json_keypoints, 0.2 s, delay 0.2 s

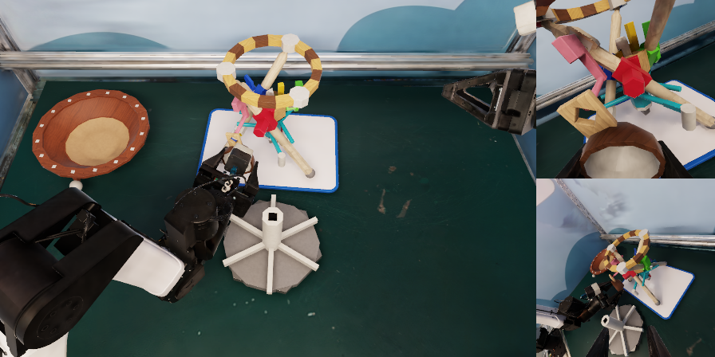R 370 -240 345, 57 74 -36, 56 -67 -49, 31. L 428 56 110, 95 -31 -7, -32 -90 -30, 61. Camera 4 10 703, 54 -1 -84, -1 -100 1
{"right": {"points": [300.9, -328.7, 388.5, 355.6, -223.2, 358.0, 384.1, -257.6, 333.0]}, "left": {"points": [314.5, 93.8, 118.4, 415.1, 19.5, 98.0, 441.2, 92.8, 122.1]}}

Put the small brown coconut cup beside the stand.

{"right": {"points": [300.9, -328.5, 388.5, 355.3, -222.6, 358.3, 384.3, -257.7, 332.8]}, "left": {"points": [326.9, 90.8, 118.8, 434.3, 35.3, 105.3, 446.9, 71.1, 117.1]}}
